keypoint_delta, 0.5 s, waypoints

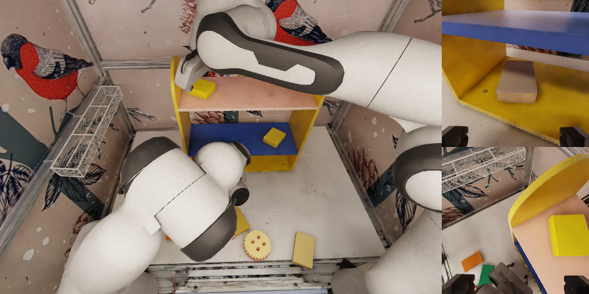R -71 352 552, -30 94 16, 49 0 87, 77. L -28 818 540, -30 59 75, 93 -1 38, 77. Camera 894, -1 77 64, 100 1 0

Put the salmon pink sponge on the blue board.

R500500500498500496502500504 L555464440398527463463525370
